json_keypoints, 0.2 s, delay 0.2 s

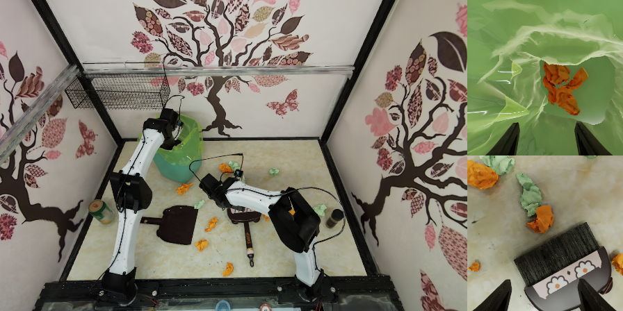R 327 -69 86, 49 -24 -84, -38 -92 4, 70. L 550 226 151, 39 14 -91, -34 -90 -28, 57. Camera -127 -53 901, 65 -1 -76, -2 -100 0
{"right": {"points": [268.2, -40.2, 187.1, 343.7, -27.2, 84.4, 309.3, -110.4, 88.1]}, "left": {"points": [503.3, 208.9, 259.9, 537.0, 191.0, 139.7, 563.1, 260.6, 161.7]}}

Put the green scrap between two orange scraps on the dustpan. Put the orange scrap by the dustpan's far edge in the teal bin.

{"right": {"points": [363.1, -77.4, 169.2, 437.8, -47.4, 69.4, 420.4, -136.2, 70.7]}, "left": {"points": [484.3, 204.1, 340.7, 543.2, 180.6, 231.7, 569.1, 248.6, 258.7]}}
